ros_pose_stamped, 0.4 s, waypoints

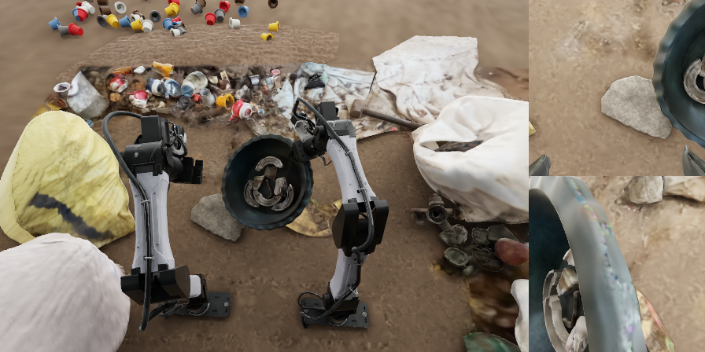R 429 -66 228, 31 48 -82, 57 -79 -24, 21. L 280 253 306, 47 0 -88, 1 -100 1, 92. Camera -164 -3 964, 56 3 -82, 7 -100 0
right_pose: {position: {x: 0.4286, y: -0.0655, z: 0.2277}, orientation: {x: -0.918, y: -0.261, z: -0.226, w: 0.195}}
right_gripper: {position: 0.0206}
left_pose: {position: {x: 0.2797, y: 0.2533, z: 0.3057}, orientation: {x: 0.970, y: 0.005, z: 0.244, w: 0.002}}
left_gripper: {position: 0.0918}

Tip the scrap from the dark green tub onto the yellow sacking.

right_pose: {position: {x: 0.4512, y: -0.1145, z: 0.2926}, orientation: {x: -0.876, y: -0.311, z: -0.321, w: 0.184}}
right_gripper: {position: 0.0000}
left_pose: {position: {x: 0.2798, y: 0.2533, z: 0.3058}, orientation: {x: 0.970, y: 0.005, z: 0.245, w: 0.002}}
